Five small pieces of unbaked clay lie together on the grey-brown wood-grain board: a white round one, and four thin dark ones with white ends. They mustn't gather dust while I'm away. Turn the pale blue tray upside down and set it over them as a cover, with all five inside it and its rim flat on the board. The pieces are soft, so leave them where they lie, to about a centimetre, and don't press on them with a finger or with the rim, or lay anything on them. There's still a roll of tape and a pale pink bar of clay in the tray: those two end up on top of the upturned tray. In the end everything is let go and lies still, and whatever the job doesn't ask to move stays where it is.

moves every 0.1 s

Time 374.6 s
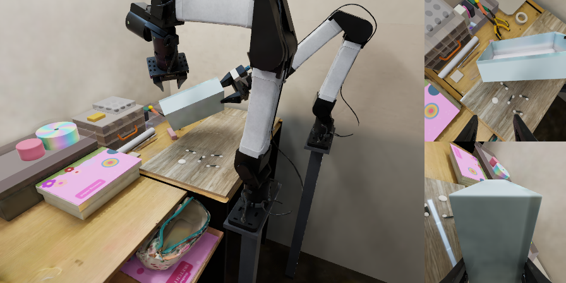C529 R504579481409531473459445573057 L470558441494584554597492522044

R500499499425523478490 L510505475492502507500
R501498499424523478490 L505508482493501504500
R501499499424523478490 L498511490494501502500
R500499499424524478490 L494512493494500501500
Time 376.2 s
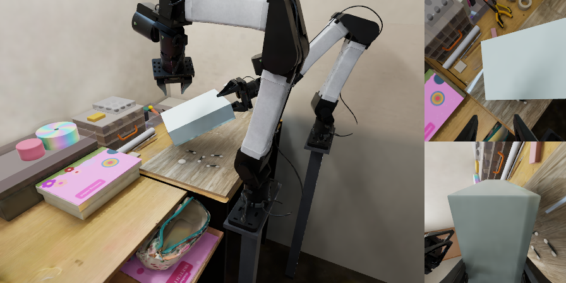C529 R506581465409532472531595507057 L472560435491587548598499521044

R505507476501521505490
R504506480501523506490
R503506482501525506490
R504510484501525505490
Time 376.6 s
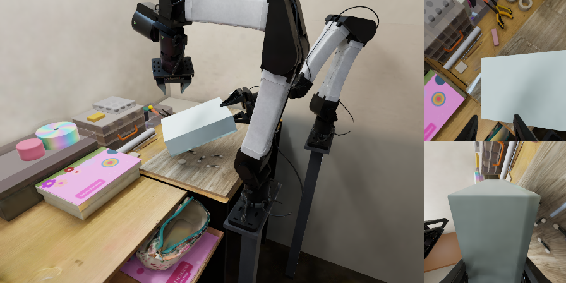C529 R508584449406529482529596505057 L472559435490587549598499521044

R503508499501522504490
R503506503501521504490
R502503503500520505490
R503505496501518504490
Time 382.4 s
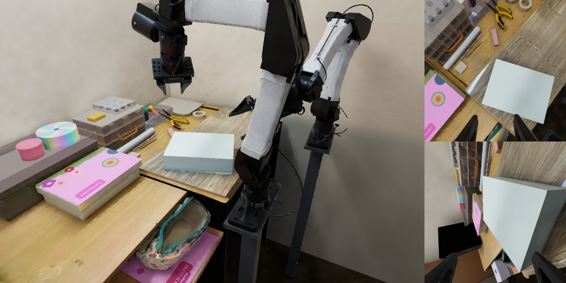C529 R517589442411546505546589501089 L472559435490587549598499521044

R491485523513491482500 L500501501
R485488525513489482500 L499501502
R493495514510490485500 L499501502
R495500516510487485500 L497507509499499499500
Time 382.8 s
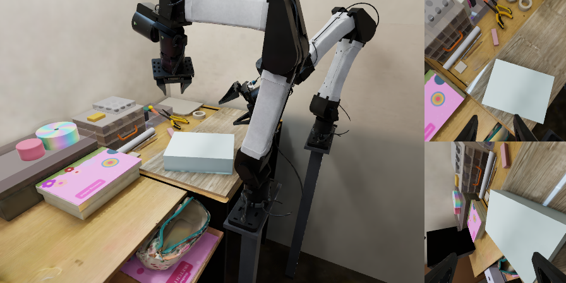C529 R510583450416554506555583512089 L472560436490587549598499521044

R495505522511485484500 L495512517498498499500
R495503521508488487500 L494513516
R495506523508486487500 L489520522496497499500
R498512523509483485500 L485526526495495500500
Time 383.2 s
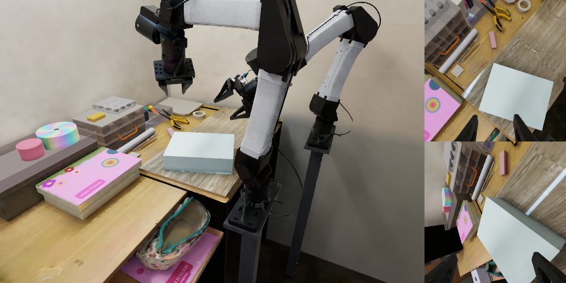C529 R507583459422562505561575524089 L472562441492587548598497521044

R495515531510482484500 L484531534495495500500
R494513536511482484500 L483533536495494500500
R495513532511480484500 L480531536495493501500
R495512530510480484500 L479530537495493502500
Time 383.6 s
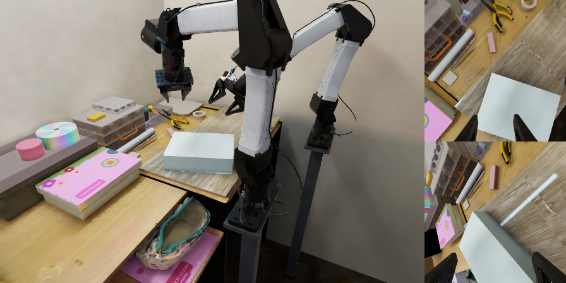C529 R503588473431572504567563539089 L470572452494590544597495523044

R496512531510480484500 L479529537496493502500
R496512532510480484500 L478526539496493503500
R497512533509481484500 L477522540497494504500
R497512533509481484500 L477521542498494504500
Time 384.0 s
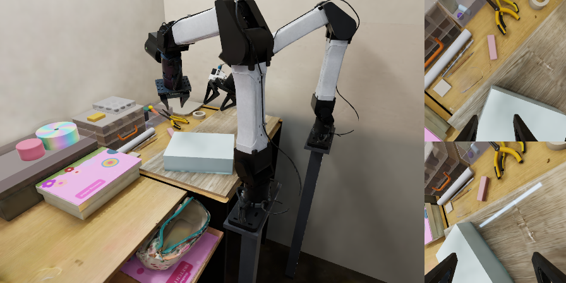C529 R499591487440580504568548555089 L468582463494592539596495526044

R498512533509481484500 L479523541497494504500
R499512533509482483500 L480525540497494503500
R499512534509482483500 L480526539497494503500
R500512535508483483500 L481527538496494503500
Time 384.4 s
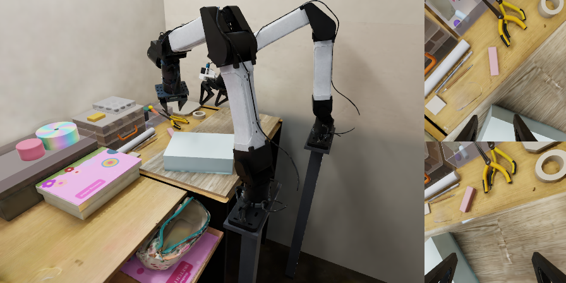C529 R495595500450586507565532569089 L464590475493593536595495530044

R501512536508483483500 L482531534496494503500
R502513536508483483500 L484535530496494503500
R502512536508484483496 L486540525496494502500
R502513536508484482500 L486542523496494502500
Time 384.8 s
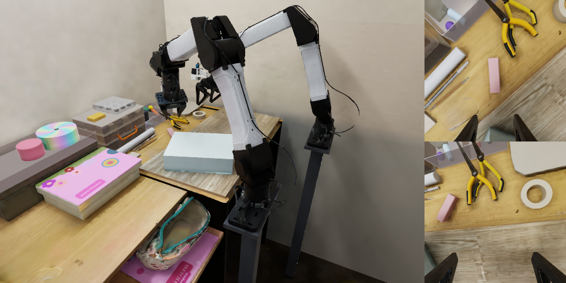C529 R491598514460591510557517581087 L462601483493595532594496534044

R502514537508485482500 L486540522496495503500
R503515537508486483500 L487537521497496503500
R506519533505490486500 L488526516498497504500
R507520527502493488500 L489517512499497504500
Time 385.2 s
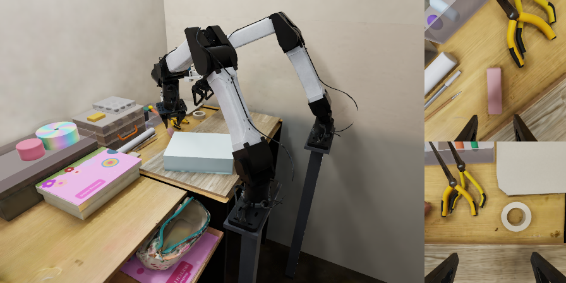C529 R488603526468594515548502588086 L461611488493596529593496536044

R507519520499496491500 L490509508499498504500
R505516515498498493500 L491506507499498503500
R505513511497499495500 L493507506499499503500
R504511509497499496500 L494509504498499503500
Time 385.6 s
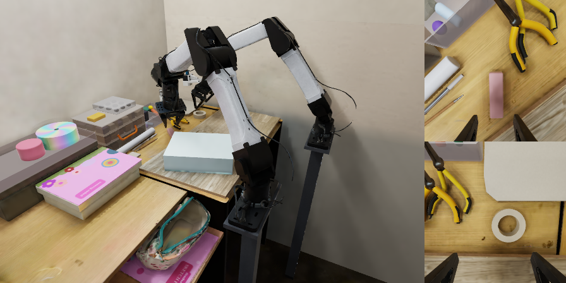C529 R487608532472595516545499589086 L460611489491595530593497537044

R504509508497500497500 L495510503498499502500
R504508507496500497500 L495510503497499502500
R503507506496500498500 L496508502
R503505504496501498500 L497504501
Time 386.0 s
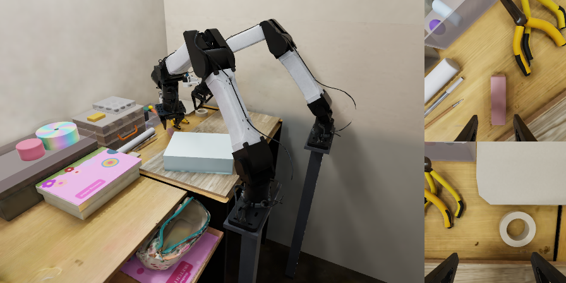C529 R487610535473595516545498589086 L459613490490596528593498538044

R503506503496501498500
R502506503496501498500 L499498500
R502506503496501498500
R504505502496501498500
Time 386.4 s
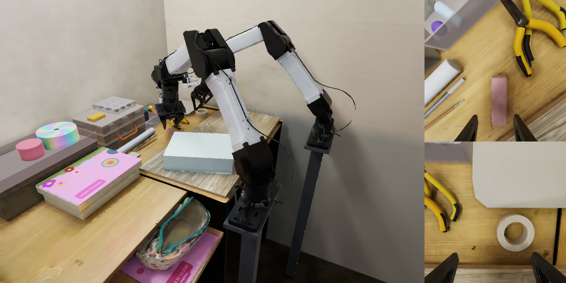C529 R486611537473595516545498589086 L458613490489595528593499538044

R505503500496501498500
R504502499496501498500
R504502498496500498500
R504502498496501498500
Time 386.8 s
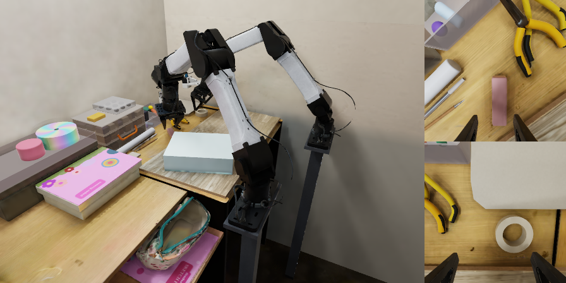C529 R486611537473595516545498589086 L458613490489595528593499538044

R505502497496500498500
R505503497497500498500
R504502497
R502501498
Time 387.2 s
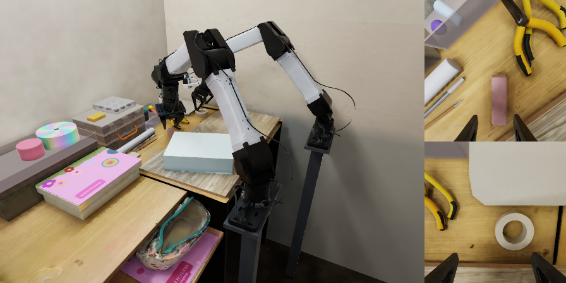C529 R487612537474596514545499589086 L459613490490596528593499538044

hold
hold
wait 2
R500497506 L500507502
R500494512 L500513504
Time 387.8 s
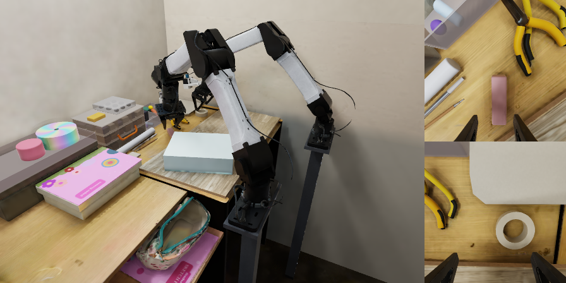C529 R487612537475596513545500589086 L459613490490596528593499538044

R501496520 L500523506
R503499525 L500532507
R504505519 L499529506
R504508510 L499523504
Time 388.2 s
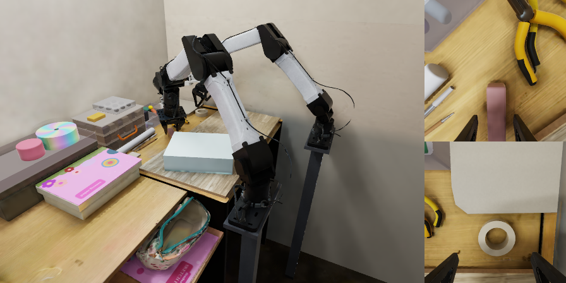C529 R488611545474595514547500588086 L459620492490596527593499538044

R500517502 L499516501
R497525500 L500512500
R494532499 L501511498500500500460
R494536500 L501512497500500500460
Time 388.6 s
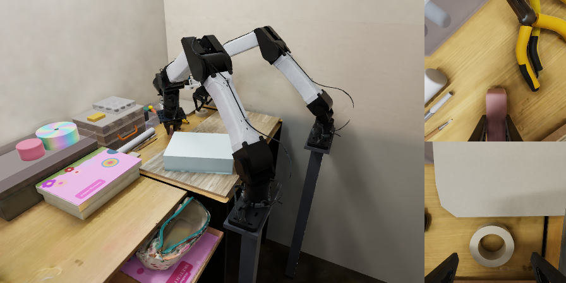C529 R488618546475596513547500588086 L458621493489595529593499538023

R496529499 L502512497499500499476
R496520499 L502511496499500499479
R495510499 L503502495499500499479
R496506499 L503494494499500499479
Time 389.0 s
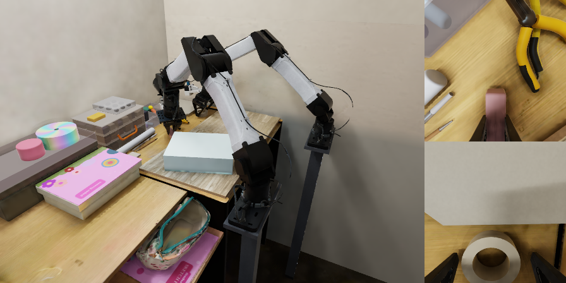C529 R487623547475596513547500588086 L458621493489595529593499538022

R497506498500499501460 L504479491
R498507497500499500460 L505464488
R499508497500499500460 L506450486
R499507497500499500460 L503451490
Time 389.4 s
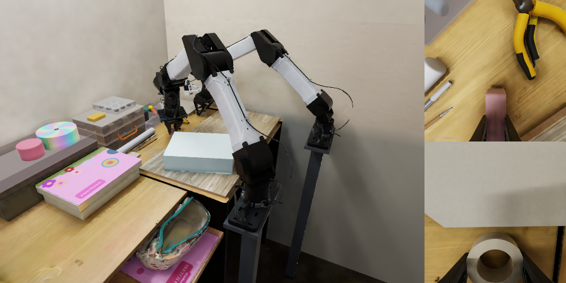C529 R487623547474596514547500589059 L460618490491596525593498538022

R499508497500499500460 L501443492502500502490
R500508497500499500460 L501439492503500503490
R500508497 L502434488503500502490
R500507497 L501442491504500503490
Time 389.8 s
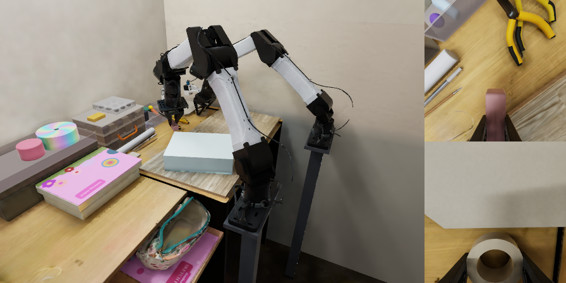C529 R487623547474596514546500589059 L462607487492596525593498538022

R501499495 L504446484504500503490
R502490493 L508452475503500502490
R505477487 L513463465
R507464481 L514472460
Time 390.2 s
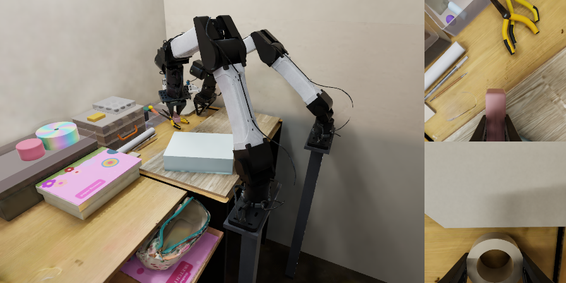C529 R487623546475596513546500589059 L465597481491596526592499538021

R508459479 L510480467
R510452473500499500490 L509484468503501502490
R512449470501499502490 L509485468504501503490
R511457477 L507484475504501503490
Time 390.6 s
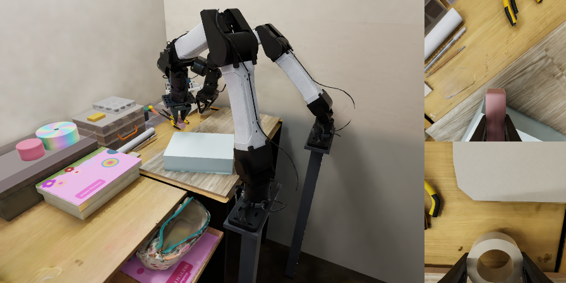C529 R491616538477597511543500590059 L471598468492597523592498539021

R511460474502500503490 L506480476506501504490
R511463472502500503490 L506481474506502504490
R516463465502499502490 L512485463505502503490
R513458464503499504490 L513484461505501502490
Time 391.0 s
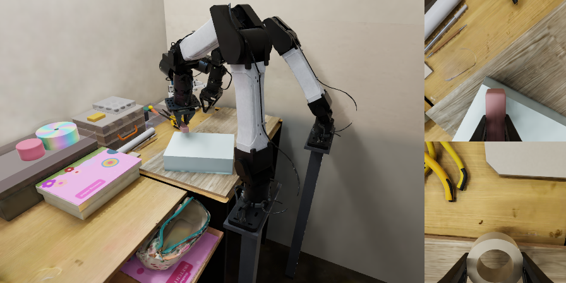C529 R495611527478597508540501592059 L474597457491597523592499539021

R513455464503499505490 L513488464505502503490
R514456465503500505490 L514493466505502502490
R515459466503501504490 L512498473505502502490
R517463465503501503490 L509499479505502502490
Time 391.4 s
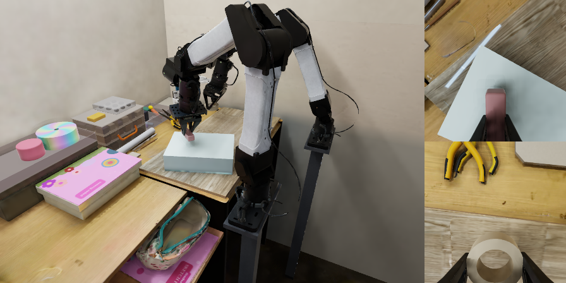C529 R499602515475596508537502593059 L480598445491597523592499539022

R520468464503501502490 L503496491505502502490
R522472463502500502490 L499492498506502502490
R522476462 L497490503506502503490
R522479462502501502490 L498490502505502502490
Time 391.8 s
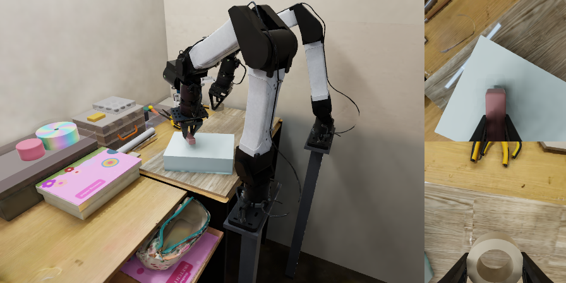C529 R504598502475596508533501594059 L480599443491597524592499539022

R522481462502501502490 L499490501505502502490
R522482463502501503490 L499489502504501502490
R521482463502502503490 L499491501504501502490
R521482464502502503490 L500495501
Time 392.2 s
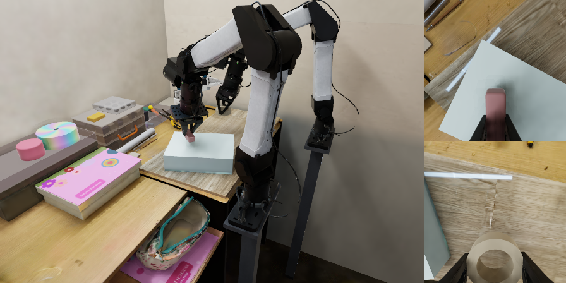C529 R510597488475597507529501596059 L480596444489595528593500538022

R514483477503503503490
R515485482502503503490
R514486485502504502490
R515487484502503502490
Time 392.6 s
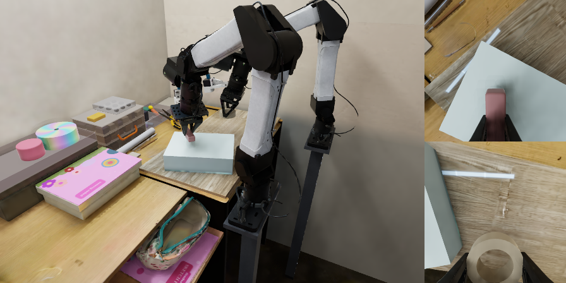C529 R513596480475597507529501596059 L480596444489595528593499537022

R512486486502502503490
R512486489502503503490
R511487493502503503490
R510487494503503503490
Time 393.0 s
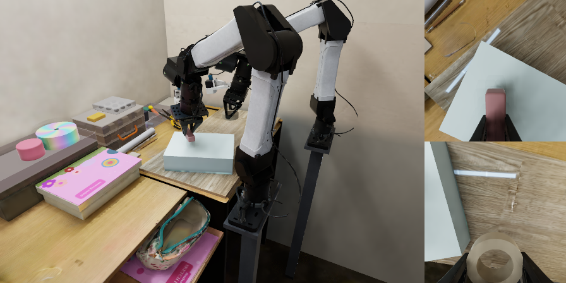C529 R515595475474596506528501596059 L480596444489595528593499537022

R509488494502503503490
R509488495502503503490
R509488496502502502490
R508487498502502502490
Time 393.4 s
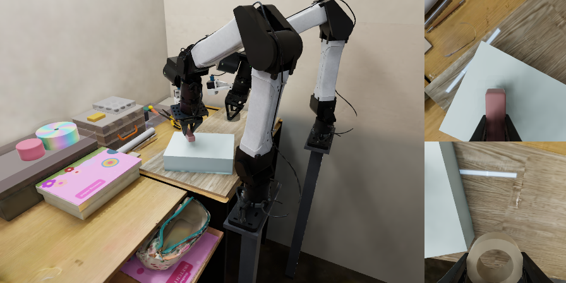C529 R517595472475597506527501596059 L480596444489595528593499537022

R507487499502502503490
R507487500502503503490
R506487501502503503490
R506488502502502503490
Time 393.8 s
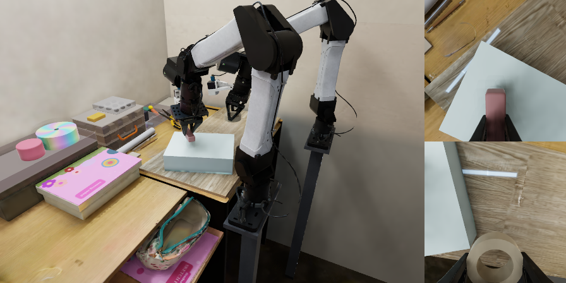C529 R517595470475597506528501596059 L480596444489595528593499537022

R506488503502502503490
R505488504503502503490
R505488504503502503490
R505488504502502503490
R504490503502502502490
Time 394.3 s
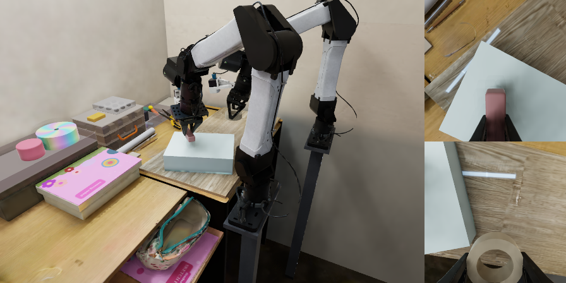C529 R518593471473596508528500596059 L480596444489595528593499537022

R503494502
R502499501
hold
hold
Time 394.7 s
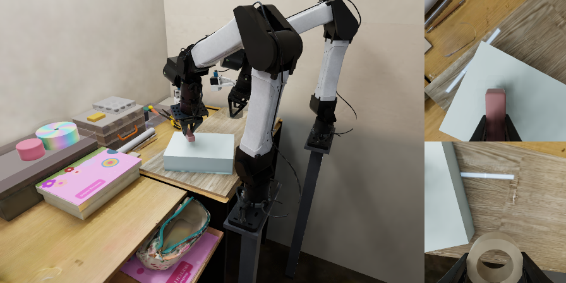C529 R519592471473596509530499595059 L480596444489595528593499537021

hold
hold
L500506500
L500512500
L500519500
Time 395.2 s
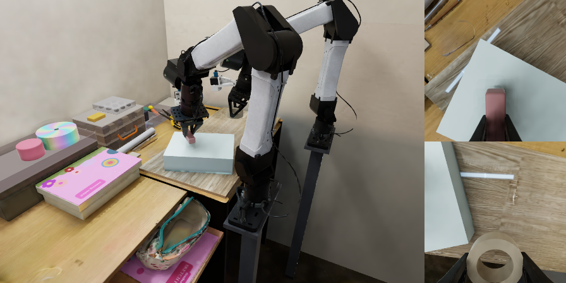C529 R519592471473596509530499595059 L480598443489595528593499537021

L499522501
L498517503
L497512504
L497508504
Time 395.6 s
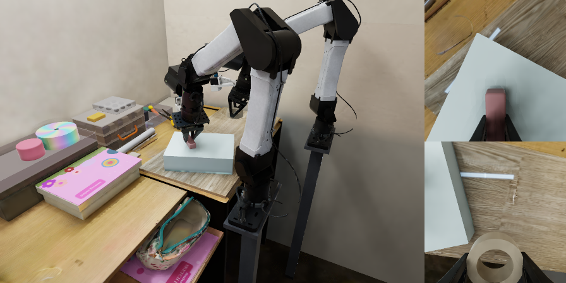C529 R519592471473596509530499595059 L480602443489595529593500537021

L498507503
L499509501499500499526
L500508500498500498526
L500508500498500498522
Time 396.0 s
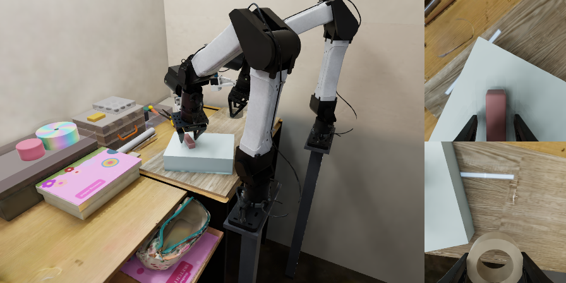C529 R519592471473596509530499595059 L480603444488595530593500537046

L501507499
R496500495 L501497498
R494501490 L501487497
R490501483 L499473491
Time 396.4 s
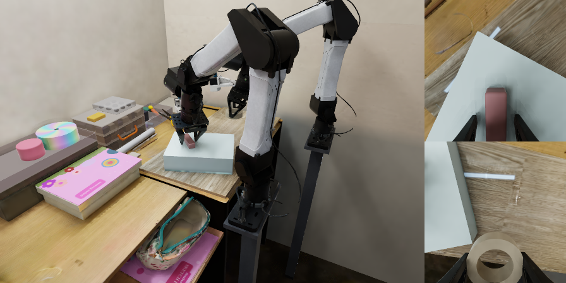C529 R518591469472596509529499596059 L480603443490596528593499538046

R487502478 L496459487
R487502478 L495453485
R488503479 L494455479
R489503481 L495462473500503499500
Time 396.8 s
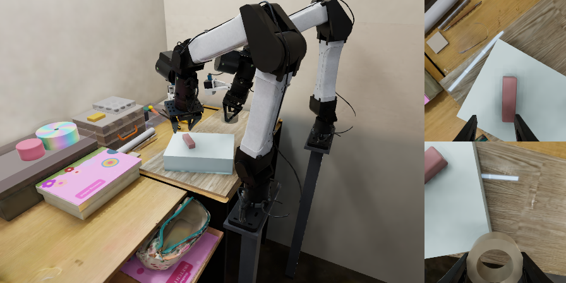C529 R513592461472596508527500596059 L475590438487595529591501540046

R489503481501503500490 L494466468499503498500
R492502486501503500490 L498473476499504498500
R492503486501503499490 L498471478500505498500
R490502485501503499490 L496470476500505498500
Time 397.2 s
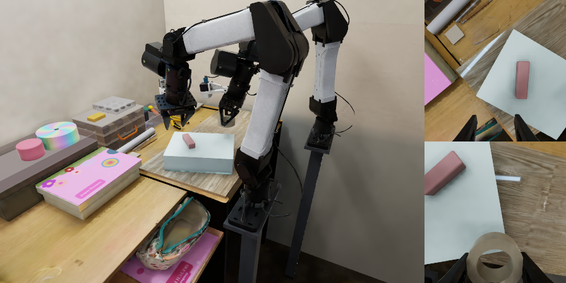C529 R510592454472596508528500596059 L471583430487595528591500541046

R488503481 L492465471500504498500
R493504486 L496471479501505499500
R492505482501502499490 L499474481500506498500
R488506478502503499490 L501478481500506496500
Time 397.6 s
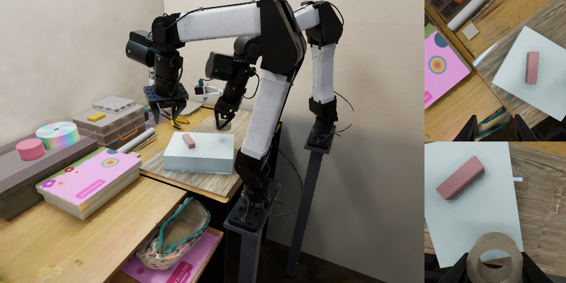C529 R506592447471596507528501596059 L466575421486595528591501541046

R487515478502502499490 L501481486500505497500
R491525483502502499490 L503488493501504497500
R497530496502503498490 L509496500501505496500
R497530502501503500490 L508497502501504496500
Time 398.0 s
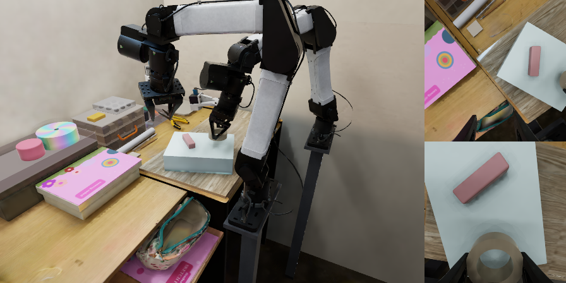C529 R503597441472596508528500596059 L465571418487595528592501540046

R499525504 L506497504501504497500
R500521504 L505496504501503498500
R498514504 L503496503
R499512504 L502497502
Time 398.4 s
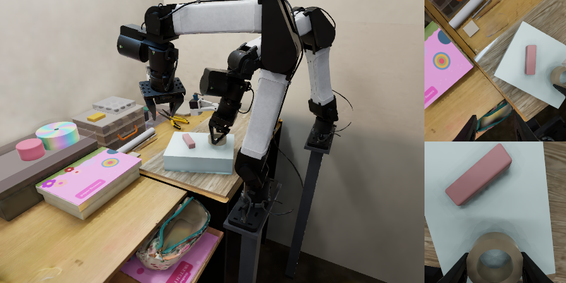C529 R503601440471596507528501596059 L466571418489595528592499538046

R501512505502502499526 L501498501
R502513505502502498526
R503513506502501498523
R503512506502501498500
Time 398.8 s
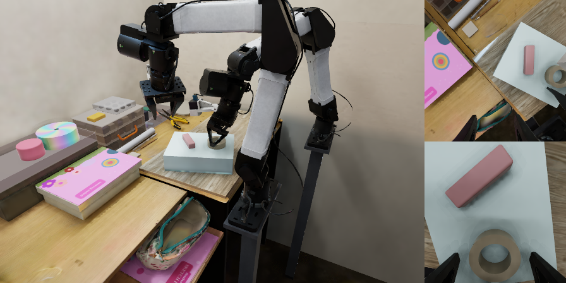C529 R502602440471595507528501596084 L466570418490595529593499538046

R504502505
R506493505
R509479506502501498500
R511464507
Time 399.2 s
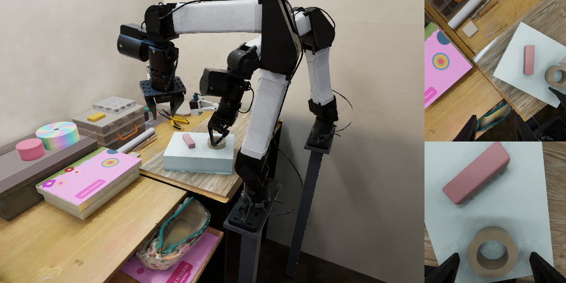C529 R504600441473596508529500596084 L466570418490595529593499538046

R512454508
R512461507
R514464510
R515470511
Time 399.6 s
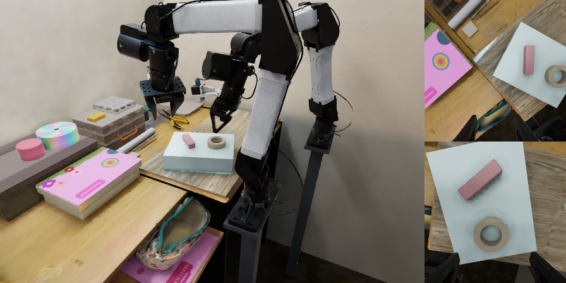C529 R505589442472596508529500596084 L466570418490595529593499538046

R515473512
R512473511
R511475511
R509477510
